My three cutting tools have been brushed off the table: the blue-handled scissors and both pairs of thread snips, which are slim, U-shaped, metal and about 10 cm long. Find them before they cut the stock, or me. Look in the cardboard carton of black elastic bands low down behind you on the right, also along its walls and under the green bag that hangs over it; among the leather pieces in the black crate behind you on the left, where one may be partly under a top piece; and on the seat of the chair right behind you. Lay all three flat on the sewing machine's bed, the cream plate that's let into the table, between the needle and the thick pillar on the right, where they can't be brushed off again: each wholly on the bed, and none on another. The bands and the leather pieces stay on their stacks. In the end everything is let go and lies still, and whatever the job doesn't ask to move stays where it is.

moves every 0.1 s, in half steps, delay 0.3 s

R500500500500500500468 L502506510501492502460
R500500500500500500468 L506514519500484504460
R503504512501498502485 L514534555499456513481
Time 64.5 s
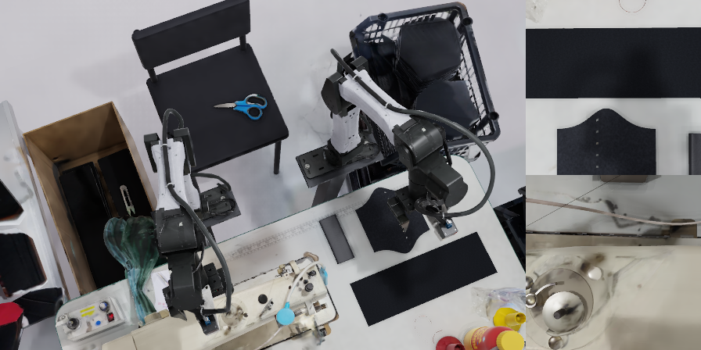C573 R469848279518588455407500462092 L587850326518589457408500462092

R505508522502498504500 L524546585497430519500
R514524561504492509500 L530558615496402523500
R520530596503488514500 L531570628495384526500
R523538629502486516500 L532584636495372526500
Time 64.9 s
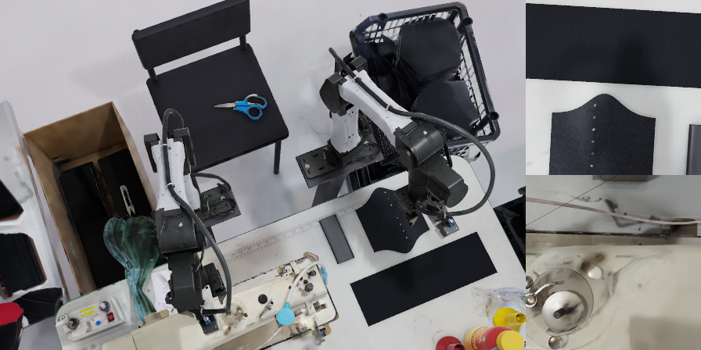C573 R469850280518588457408500462060 L588857333518591464415495448052

R522546638501486517500 L530588637495368526500
R522558634504486516500 L526590636496366523500
R523564625503490514500 L523592635496366523500
R524568611505494511500 L519596635498368520500
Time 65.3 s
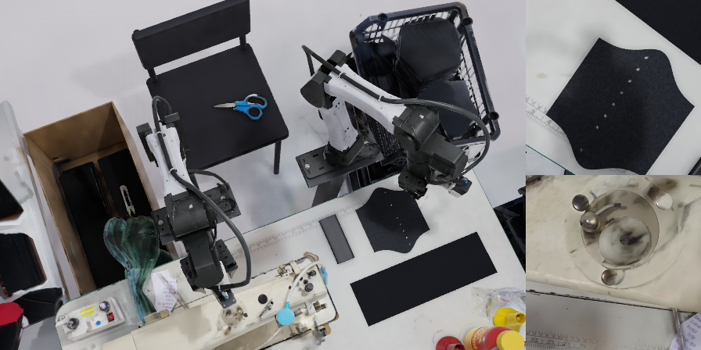C573 R476858300516592464415494448060 L593872356522595478464487408052

R523570603506498508500 L515598637499368518500
R522570595506502508500 L508598635501370517500
R522572595506504508500 L504600637501370517500
R521574599506504508500 L497604635501372519500
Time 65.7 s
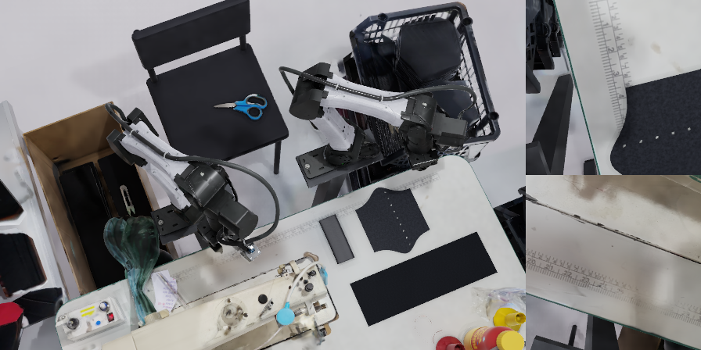C573 R482870323514595472427490432060 L596889379519598494536487407052

R522578606504506509500 L491608636501372519500
R523582614503506507500 L484608630502376516500
R522586623503506507500 L481610627502378514500
R514588628503504507500 L476610609501392513500
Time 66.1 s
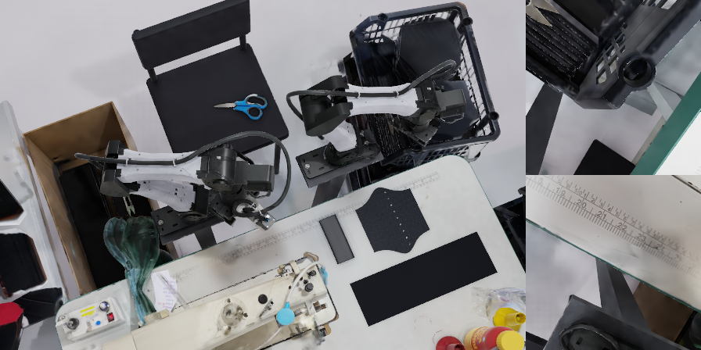C573 R486883343509597478439488422060 L598907402510599504588493452052

R505588634505504507500 L473608593502402510500
R496590633504502509500 L475596564501428508500
R489590632504500509500 L475584545501448508500
R482592631503498507500 L480560525502468506500
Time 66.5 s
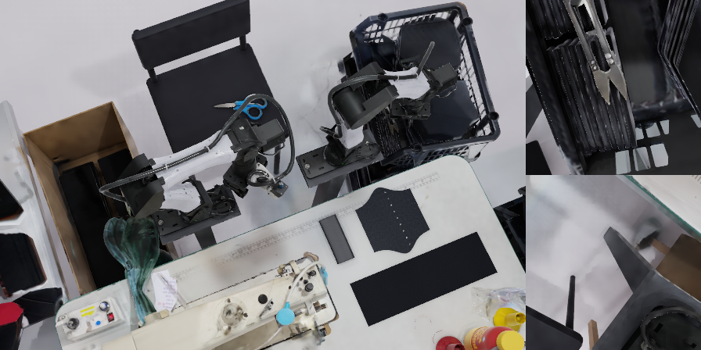C573 R490898365505598479447484416060 L597927421501600507600498509052

R478594630503496507500 L484540513502480504500
R476596631502494506500 L489518509503488503500
R478592636504492505500 L490508508503492503500
R482590646509490501500 L492504507503492501500
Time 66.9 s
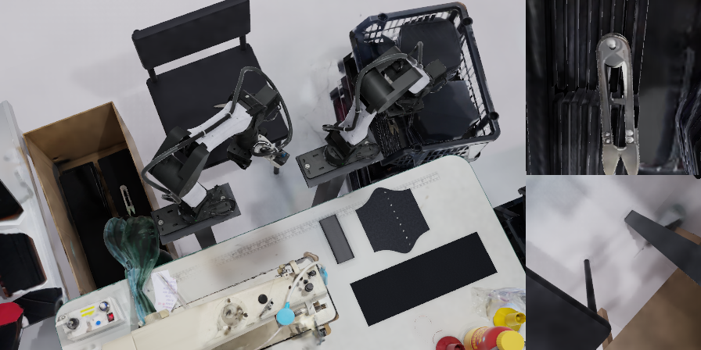C573 R488918390502598479456482412060 L595939426497600506596501528052

R480590646510488498500 L492504507503492501500
R477594644510488498500 L492504507503494501500
R476598642510488498500 L493504509503494501500
R475602640510486498500 L494502507
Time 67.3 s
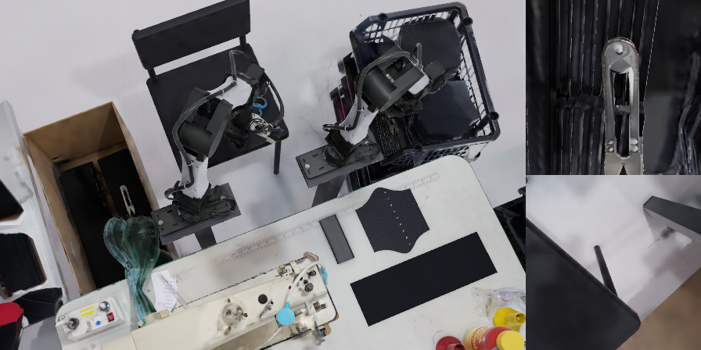C573 R484936413503598481466483408060 L594939426497600507596501529052

R474604636512486497500 L495502504
R472608632513484499500
R473612630514484498500
R476612616514486497500
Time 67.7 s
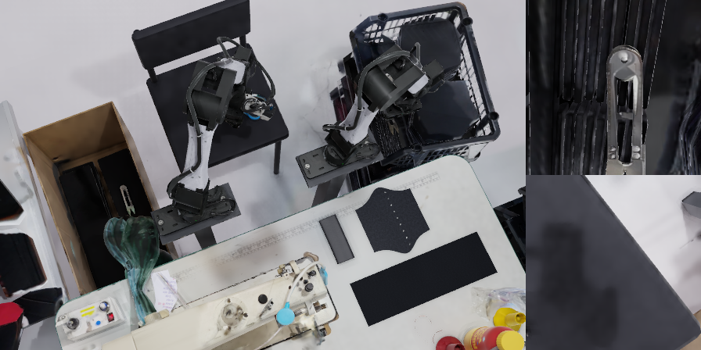C573 R481952432505599485474487404060 L594940427496600507595501531052

R477610602512486497500
R483596574510490498500
R492586555510492498500
R497560534506494498500
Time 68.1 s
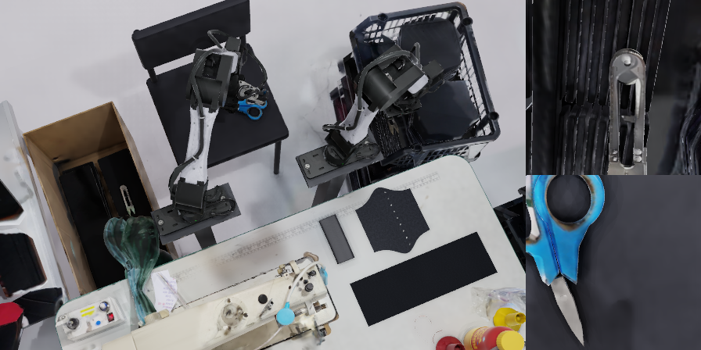C573 R476975452507599492482494402060 L594940427496600508595501532052

R499540524504496498500
R499520520504496498500
R499508520506496498500
R499504520506496498500
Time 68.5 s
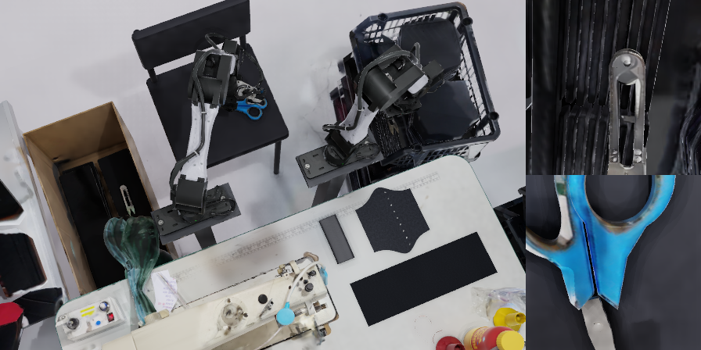C573 R475985455507600494484495401060 L594940427496600508595501532052

R498504516
R497504514
R497504514
R498504512
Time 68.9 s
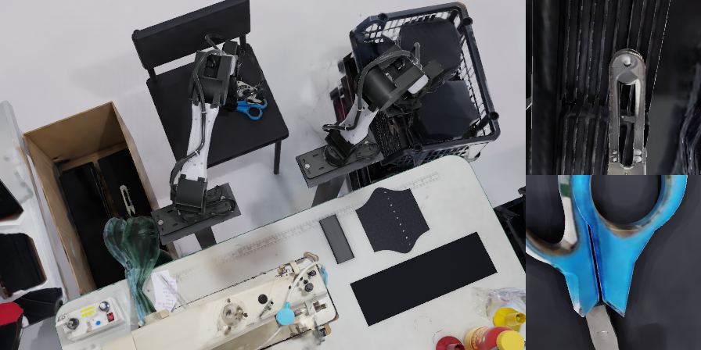C573 R476985456507600495484496401060 L594940427496600508595501532052

R500502506
hold
hold
hold
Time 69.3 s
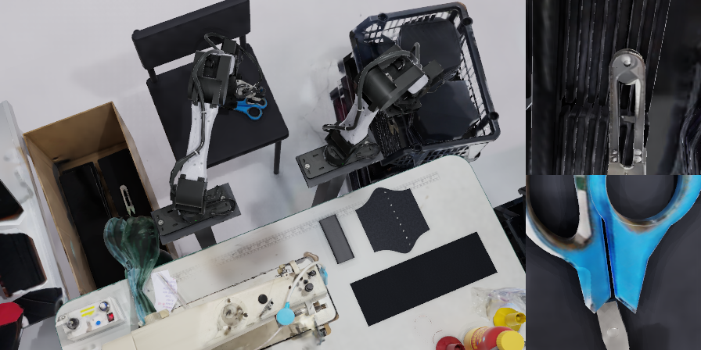C573 R475985457508600496485497401060 L594940427496600508595501532052

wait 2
R506512498 L503514501
R510524498500502500500 L506528504
R516544496 L506546504499498503500
R520556492498504501500 L503558503
R519552492 L501552502
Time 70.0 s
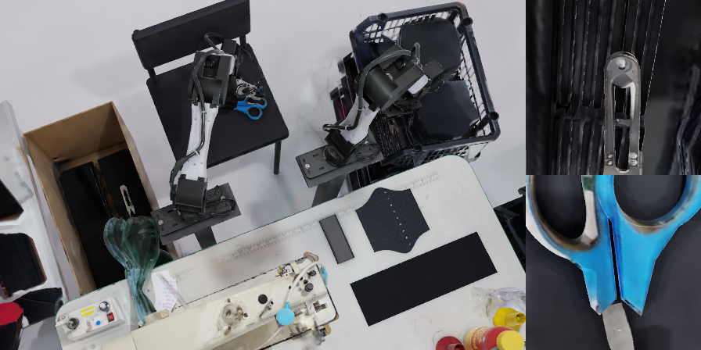C573 R475987458508600497486498401060 L595942428497600508595500532052

R517542493 L497542499
R516524498 L497526499
R513512501 L497516499
R512504502 L497508499
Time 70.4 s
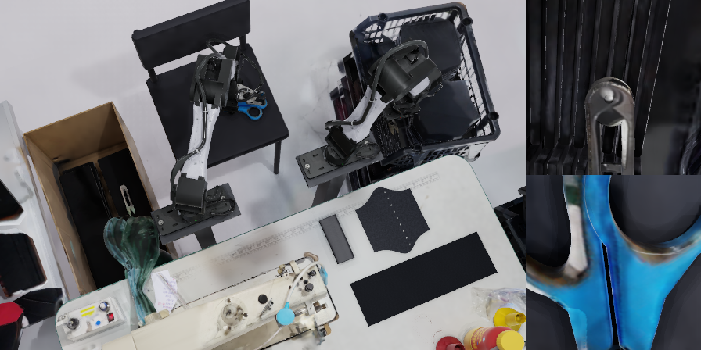C573 R476996457508600495486497401060 L595951428496600508595501532052

R513500499
R512500497
R512500497
R512500497
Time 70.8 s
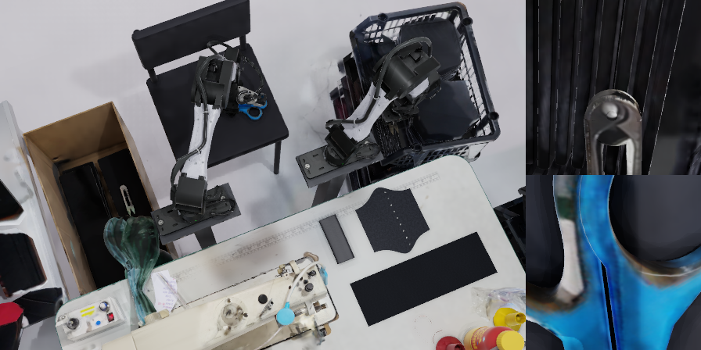C573 R476998457508600496486497401060 L595953428496600507595502532052

R511500495
R509500496
R505500496
hold
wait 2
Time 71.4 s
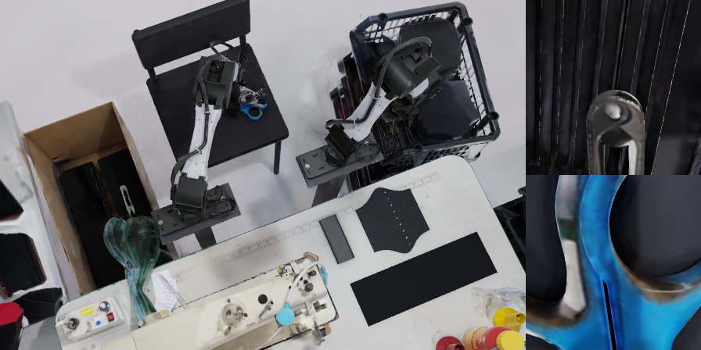C573 R478998457508600496484498401060 L595953428496600507595502533052

R499502498498500501460 L502500499500500500460
R499504498498500501460 L502502499500500500460
R499504498500500500462 L502502499500500500469
R499504498500500500469 L503502501499500498479
R498504496498500501469 L503500501499500498479
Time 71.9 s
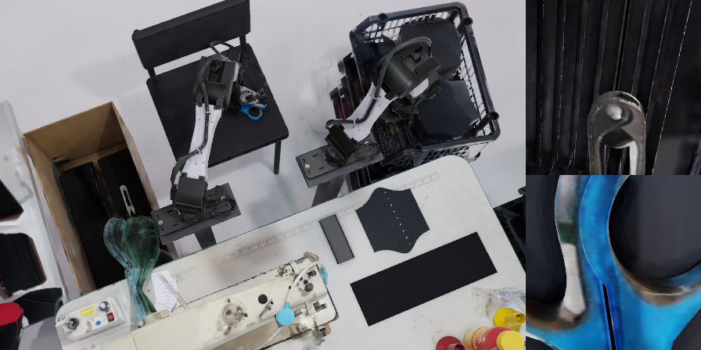C573 R478998457508600496484498401032 L595953428495600508594502533021

R498504496498500501469 L503500501499500498479
R498504496
R498504496
R499504498
R499504498
R499504498
R498504496
R498504496
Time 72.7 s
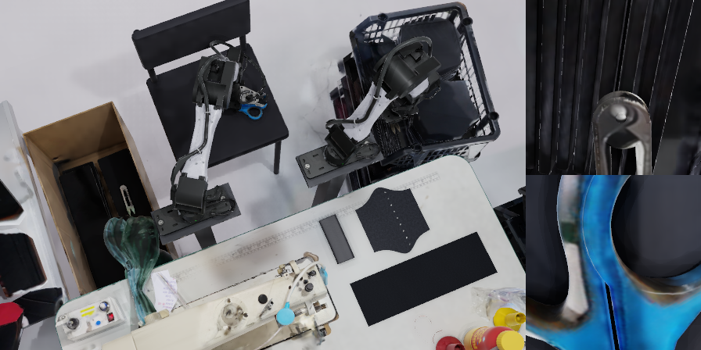C573 R478998458508600496484498401032 L595953429496600508594502533021

R498502496
R498502496
R498502496
R498502496
R498502496
R498502496
R498502496
R498502496
R498502496
R498502496
R498502496
R498502496
R498502496
R498502496
R499502498 L500492500
R500500500 L500484500
R500492500 L497456499500502500490
R501484502 L497428499502504499490
R500460500 L497392497510514498490
R501434497 L495370493514524498490
R502396488496504502490 L498354475521544498490
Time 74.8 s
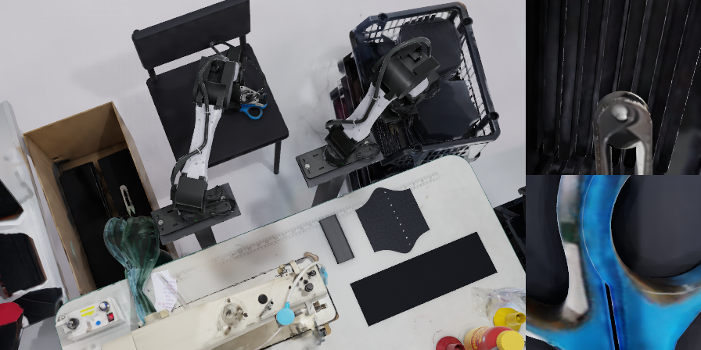C573 R478998458508600496484498401032 L592950426493600504594505533021

R506358500498506501490 L506350461526560500490
R515316511503512501490 L520348444533576495490
R521292513506516500490 L532350435536584492490
R520288496505524502490 L531358422539590489490
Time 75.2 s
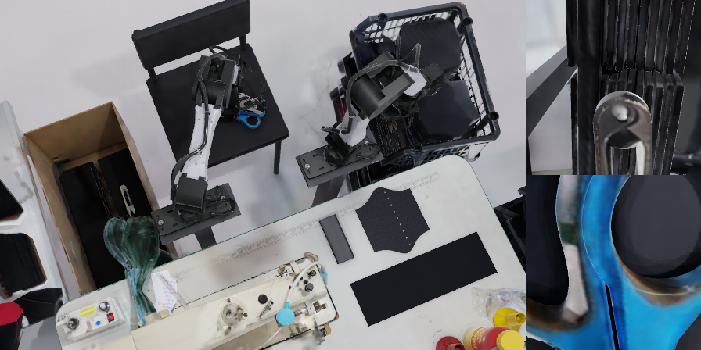C573 R475991445504598482484482403032 L589925417492599509599507510021

R517296473502528504490 L528366415540592486490
R513308453498532505490 L510388414537590485490
R514312445500536504490 L500404416536586483490
R514318438501542502490 L483428421532582483490
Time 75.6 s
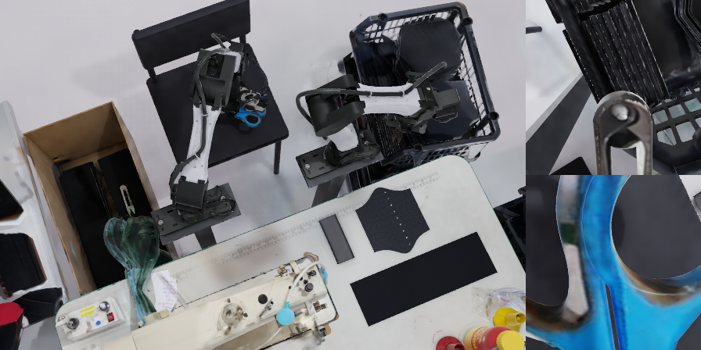C573 R477966438500597474478474406032 L591906402502598522593506465021

R515322431502546499490 L478444425527578480490
R516330424506552498490 L471456430522574480490
R519338414507554495490 L469462429518572480490
R523350402508558494490 L467464431513568479490
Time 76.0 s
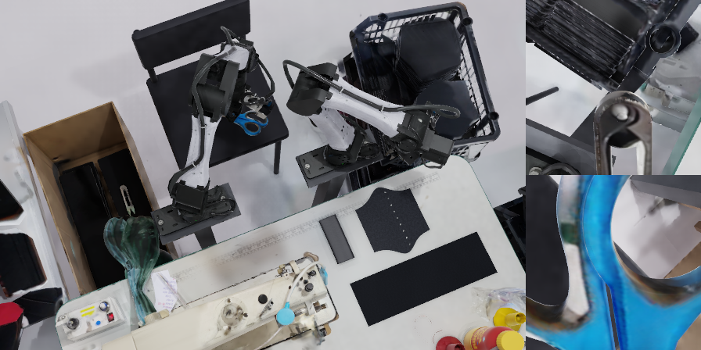C573 R478940423489593464462463415032 L587896385518594529560513421021

R525358392510560492490 L468466433507564480490
R528372383512564487490 L481470449502546480490
R529384376513564484490 L491476463501532482490
R532398366512568478490 L503478481500514485490
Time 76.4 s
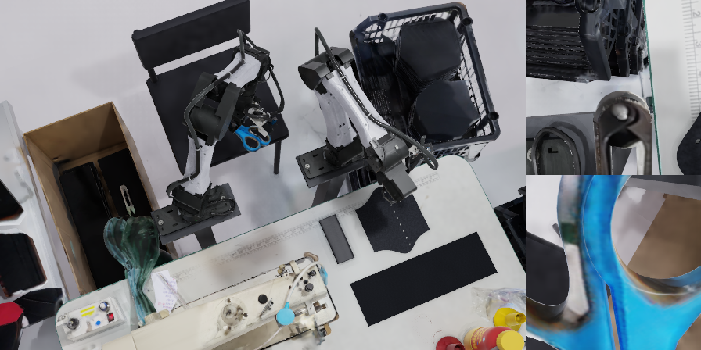C573 R482915401477591466437460434032 L577894370535591524514520403021

R530408358511570474490 L510478492497504486490
R531420349506576467490 L512478497497500486490
R531428343499580461490 L512478497497500488490
R526438336491588452490 L512478497495500489490
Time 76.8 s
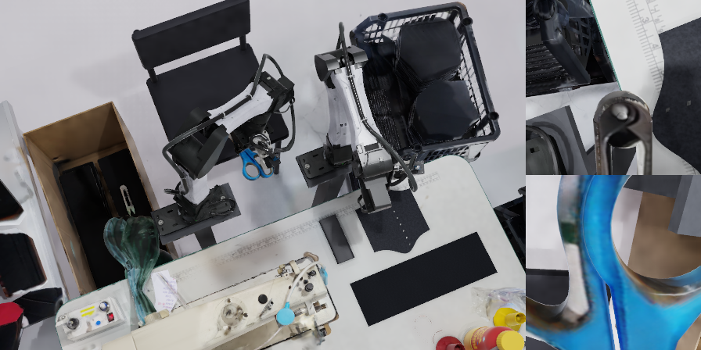C573 R487901381472594479416465458032 L575893367539590521505521402021

R519444335484594446490 L512478497495500489490
R492460337472598442490 L510484498496500491490
R472476341466600443490 L506490500497500493490
R441508351456594451490 L503494501
